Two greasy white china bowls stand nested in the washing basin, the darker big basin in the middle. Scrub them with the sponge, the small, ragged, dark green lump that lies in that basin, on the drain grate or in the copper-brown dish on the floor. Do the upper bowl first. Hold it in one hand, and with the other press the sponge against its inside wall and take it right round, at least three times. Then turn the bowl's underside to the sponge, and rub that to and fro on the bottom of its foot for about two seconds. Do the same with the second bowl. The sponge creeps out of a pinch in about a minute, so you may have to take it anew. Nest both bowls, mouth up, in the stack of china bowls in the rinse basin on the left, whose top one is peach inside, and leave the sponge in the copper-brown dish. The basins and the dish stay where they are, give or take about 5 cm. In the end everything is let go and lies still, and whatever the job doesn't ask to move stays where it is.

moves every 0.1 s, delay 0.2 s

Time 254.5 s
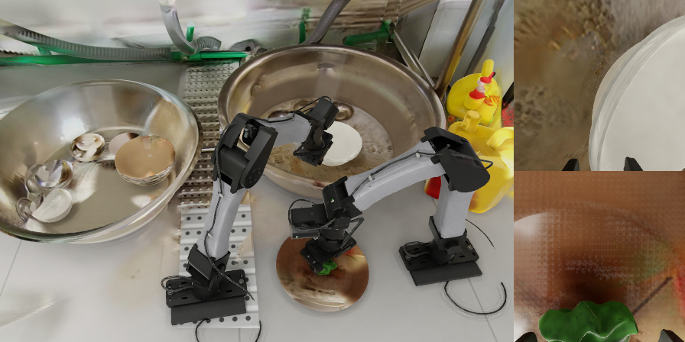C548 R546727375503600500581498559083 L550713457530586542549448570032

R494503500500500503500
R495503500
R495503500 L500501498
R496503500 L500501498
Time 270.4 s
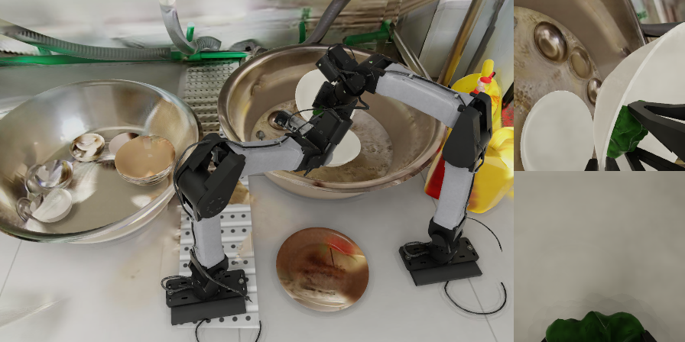C548 R547676467481583552587539470053 L540675451505537593544416532007

R477488522503498505500 L514502496498507499494
R494487527504501501500 L515505494498508500494
R508489530504503497500 L515508492497508502494
R515493529504503495500 L514511491496509503494
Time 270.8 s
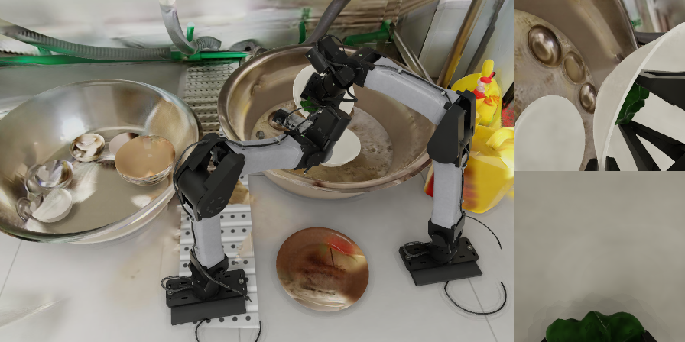C548 R539671472477580555586543473053 L539673453504534594539413530007

R526498527503504493500 L513515490495509505494
R538502525502505491500 L510517490494508506494
R542502525502505491500 L506516491495505507494
R547504519501506489500 L502514492496503507494
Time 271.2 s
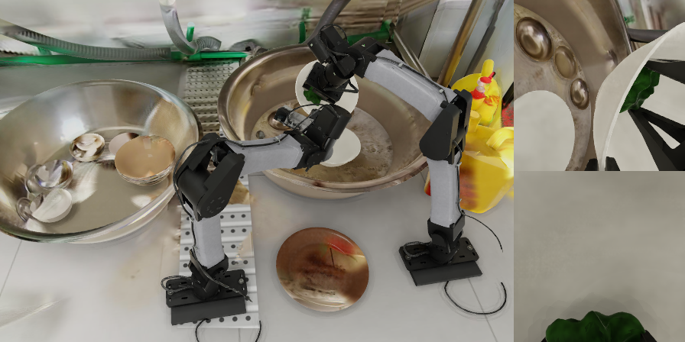C548 R542667477481580557587541472053 L542671453509533594536411528007

R552507511499507487500 L497510494497501506494
R556508505498507485500 L493507495498499506494
R558513494496508485500 L490505497499497506494
R558519485495508486500 L486504499500495507494
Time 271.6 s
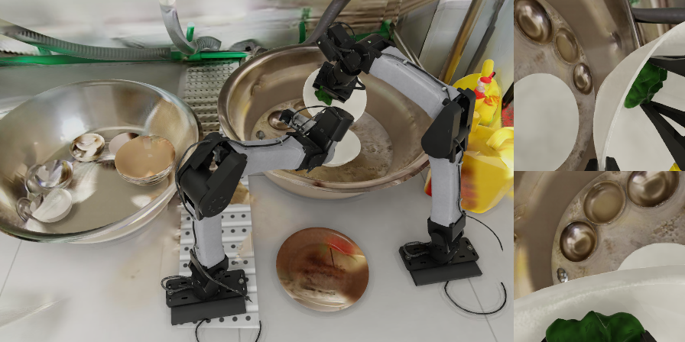C548 R551669479488582555589534469053 L546674451516537592538412528007

R552520483494507487500 L482502502501493506494
R539523475491504490500 L478499506502491505494
R527526468488501493500 L478496508503491503494
R521524468488500495500 L481496506503492502494
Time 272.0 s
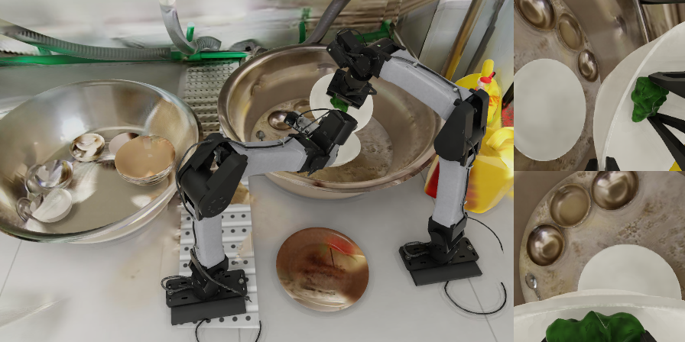C548 R562673475498585553590525464053 L549676449520540590543414529007

R508523463487498499500 L483494507504492500494
R498525456485496502500 L484493507504492499494
R497527454484496502500 L484493507504492498494
R486525455485495504500 L487492506504493498494
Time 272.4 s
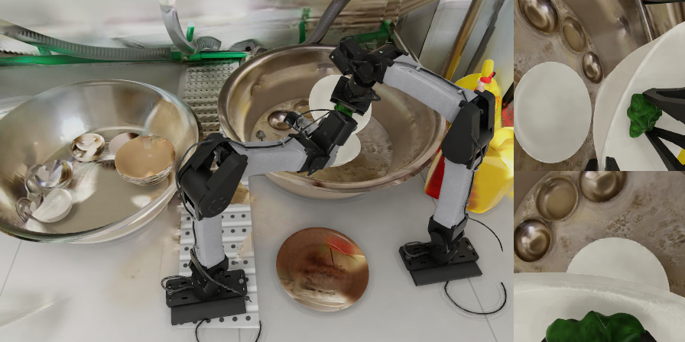C548 R564677472498586551590524463053 L548677448518541589546416529007

R478523458486496506500 L490491506503494497494
R480521461486496505500 L495490504503496496494
R475517468488495507500 L499490502502499495494
R471514475489493508500 L504491500501501495494
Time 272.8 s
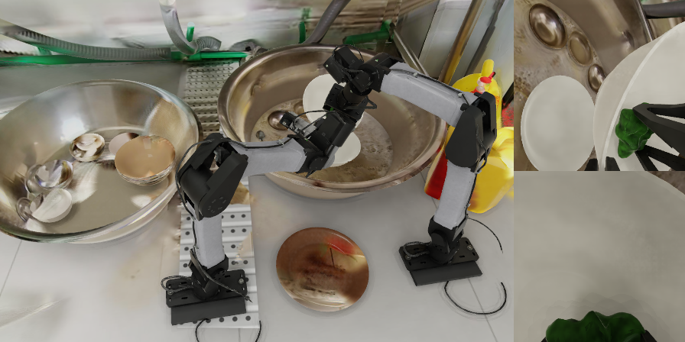C548 R556679467490586550589530466053 L544678450511540591547417531007

R465512480490492509500 L507492499501502495494
R461507488492492508500 L509493497501503495494
R456503495494492508500 L511495497500504496494
R456502499495493508500 L513497496500506497494
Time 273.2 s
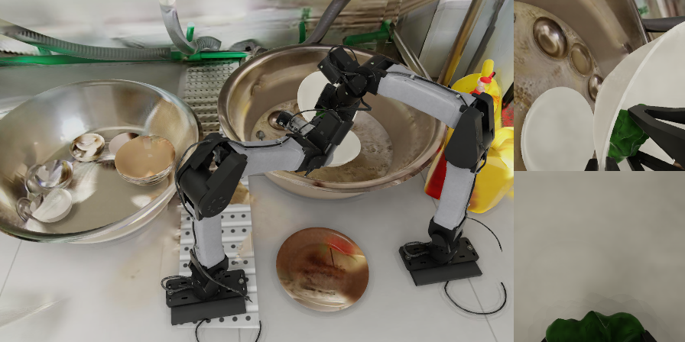C548 R549677466483584551588537469053 L541676451507538592545416531007

R467495511499496506500 L514500496499507498494
R477487523503498505500 L513502496498507499494
R494486528505501501500 L515505495498507500494
R509488531505503498500 L516508493497508502494
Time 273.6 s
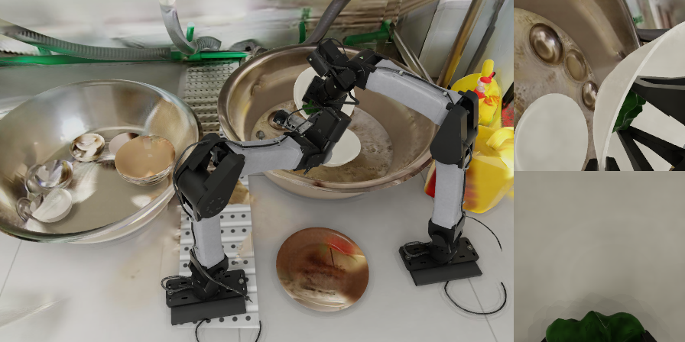C548 R540673470478581554587542473053 L539674452505535593540414530007

R515492529505503495500 L515510493496508503494
R527497527503504493500 L513513492495508505494
R537500525502505491500 L510514492495506506494
R542502524501505491500 L507513493495505507494
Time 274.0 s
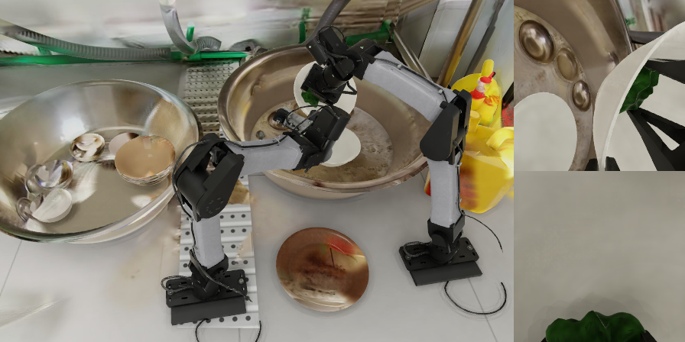C548 R540667476479579558586543473053 L541672453508533594536411528007

R547504516500506489500 L503511495497503507494
R553506510499506487500 L499509497498500507494
R558508505498507486500 L497507499499498506494
R559514496496508485500 L493506500499497506494
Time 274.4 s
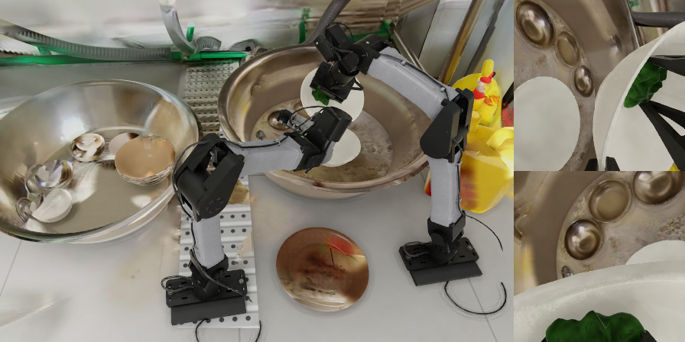C548 R548669479486582556589535470053 L545673451515536592538412528007

R558519488495509486500 L489505503500495506494
R551521484494508486500 L486504505501493506494
R539524474491504490500 L484501508502491505494
R528526466488501493500 L484498510503491503494
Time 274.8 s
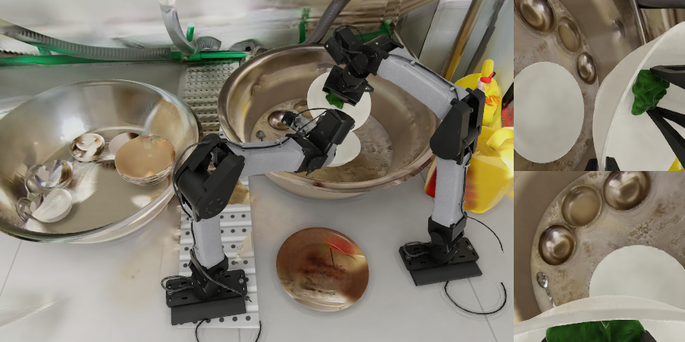C548 R559672477495584554590527465053 L548675448520539590542414529007

R524524467488500494500 L485497510503491502494
R510523465487498498500 L487495509504491500494
R499524464486497501500 L487494509504491500494
R495525462485496502500 L488494508504492499494
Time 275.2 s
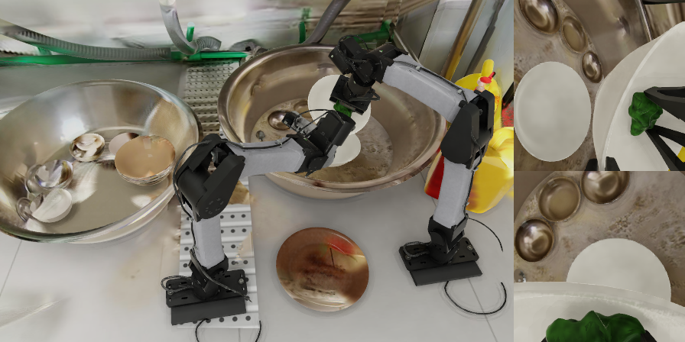C548 R563676473498586551590524464053 L547677448519541589545416529007

R497523464485497501500 L490493507504493498494
R497519468487497501500 L493492506503495497494
R497517469487498501500 L496493505502497497494
R497517469487497500500 L498494504502498496494
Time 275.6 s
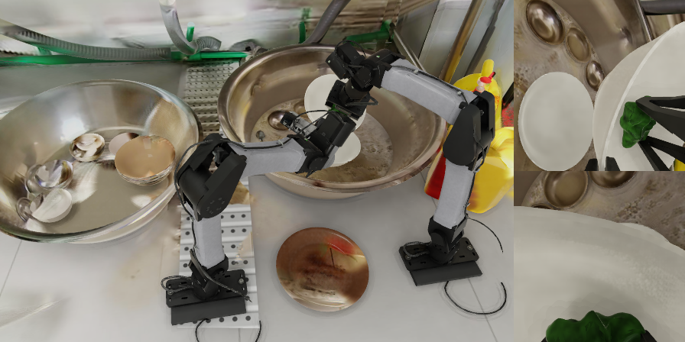C548 R559678470493586550590528465053 L545677449513540591546417530007

R498517470487497500500 L501494503501499496494
R500517472487497499500 L503495501501501496494
R500516472488498499500 L505495501501501496494
R499516473488497499500 L505495500501502497494
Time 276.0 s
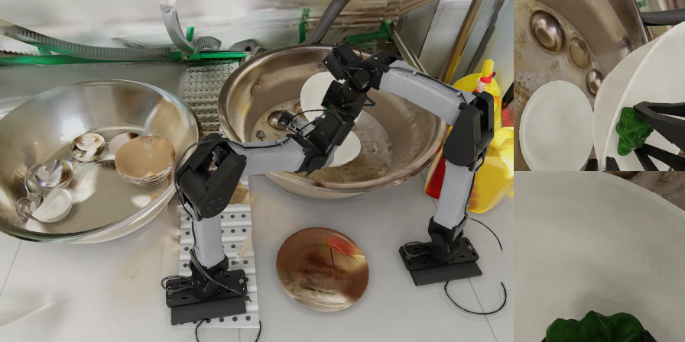C548 R556677468489586550589531466053 L543676450510539592545416531007

R497516473488497500500 L506496500501502497494
R498515474488497500500 L506496500501502498494
R499515475488497499500 L506496500501502498494
R500516476488497499500 L506496500501502498494
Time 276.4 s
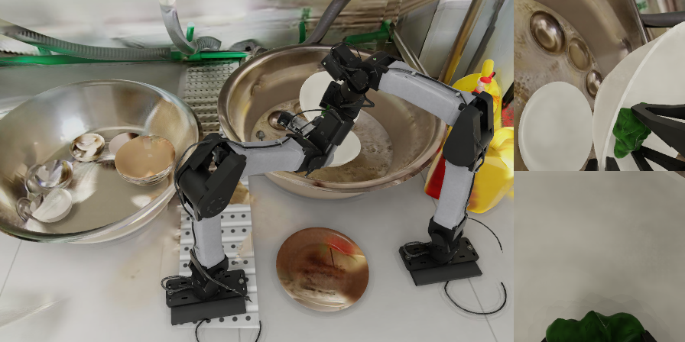C548 R554677467488586550589532466053 L543676450510539592544416531007

R501515476488497499500 L506496500501502498494
R501516476488497499500 L506496500501502498494
R501515476488497499500 L505496500501502498494
R501515477489497499500 L505496500501502498494
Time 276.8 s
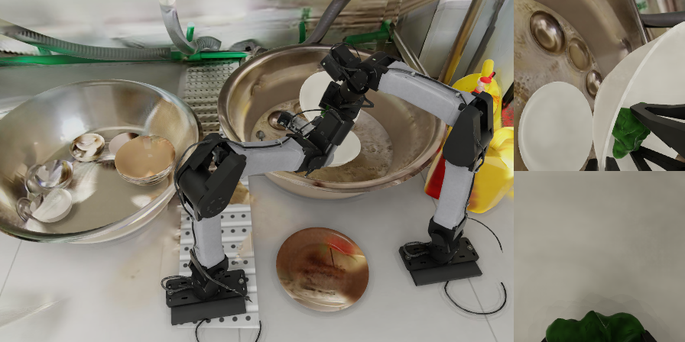C548 R554677467488586550588532466053 L543676450510539592544416531007

R502515478489497498500 L505496500501502498494
R504515479490497497500 L505496500501502498494
R505514481490497497500 L505496500
R505514482491498497500 L504496500
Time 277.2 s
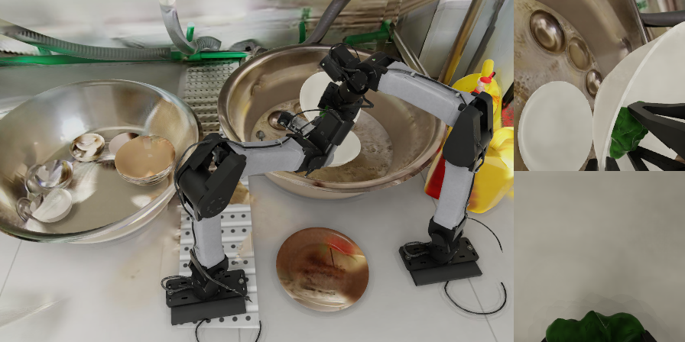C548 R553678466486586549588533466053 L543676450510539592544416531007

R505513483491498497500 L503495501
R505513483492498497500 L503495501
R505513484492498497500 L502495501
R505512484492498497500 L502495501
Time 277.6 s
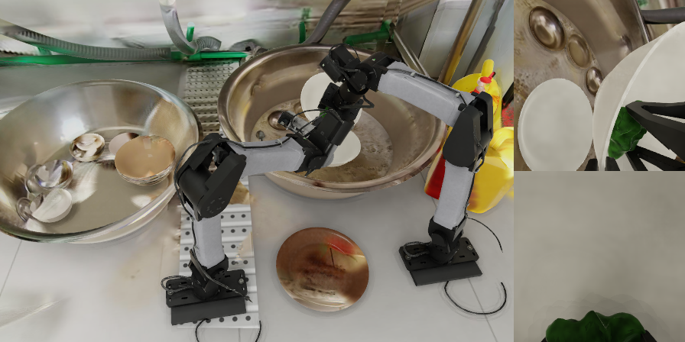C548 R553678465486587548588532466053 L543677450511539591544416531007

R505512484492498497500 L502495501
R490512484493495501500 L502495501
R474512483494493506500 L502495501
R469512484495492508500 L502495501
R461505493497493509500 L502495501
R455499501499494509500 L502494501502500497494
